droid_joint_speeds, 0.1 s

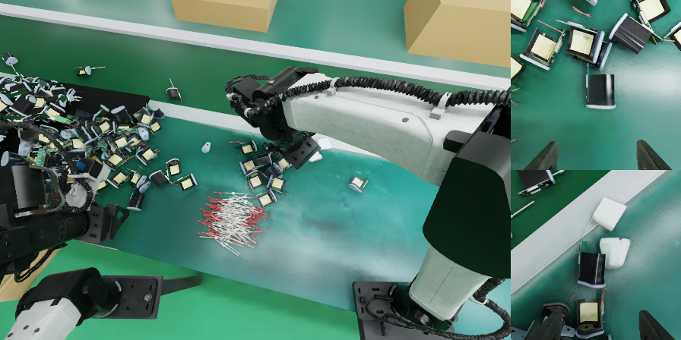R joints 44 119 93 -67 27 95, 328 -101 87, 28 -36 -89, -78 -63 0, 60. L joints 10 39 26 -52 8 17, 168 316 81, 43 -7 -90, -16 -99 0, 61. Camera 55 -5 557, 41 1 -91, 1 -100 -1

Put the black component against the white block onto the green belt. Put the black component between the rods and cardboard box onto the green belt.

[0.02, 0.11, 0.07, -0.02, 0.00, 0.12, 0.37, -0.07, -0.02, -0.08, 0.06, -0.05, 0.00, 0.35]
